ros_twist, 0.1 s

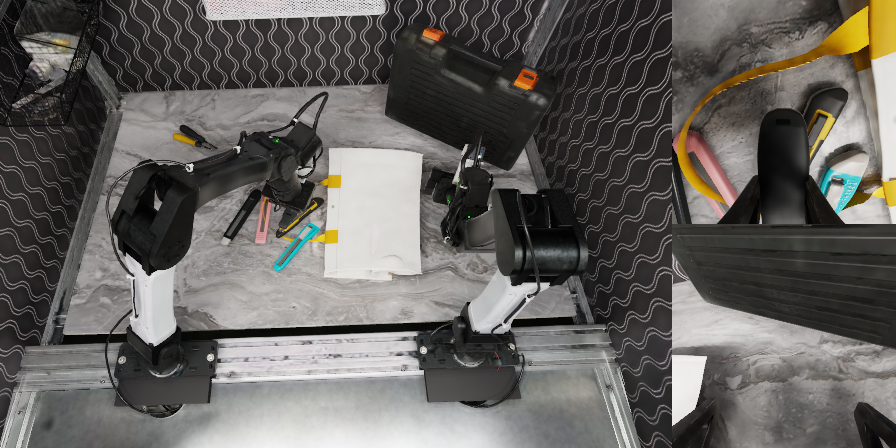R 393 -329 66, 90 -10 -43, -18 -97 -16, 95. L 335 49 53, 17 -6 -98, -41 -91 -2, 31. Camera -163 -41 885, 47 -1 -88, -3 -100 -1

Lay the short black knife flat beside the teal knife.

right_twist: {linear: {x: 0.000, y: 0.000, z: 0.000}, angular: {x: 0.00, y: 0.00, z: 0.00}}
right_gripper: {position: 0.095}
left_twist: {linear: {x: -0.276, y: 0.004, z: 0.008}, angular: {x: -0.01, y: -0.03, z: -0.04}}
left_gripper: {position: 0.019}
